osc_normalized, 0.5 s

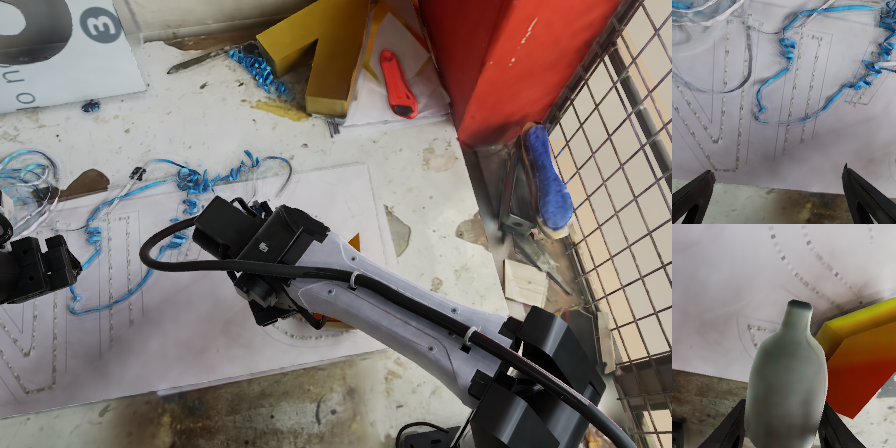R 232 -2 189, 11 2 -99, 25 -97 1, 46. L 292 313 238, 25 -4 -97, 17 -98 8, 91. Camera 48 -37 873, 38 -6 -92, -15 -99 0

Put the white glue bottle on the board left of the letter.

[0.002, 0.213, -0.301, 0.016, -0.001, 0.016, 0.95, 0.000, 0.000, 0.000, 0.000, 0.000, 0.000, -1.00]
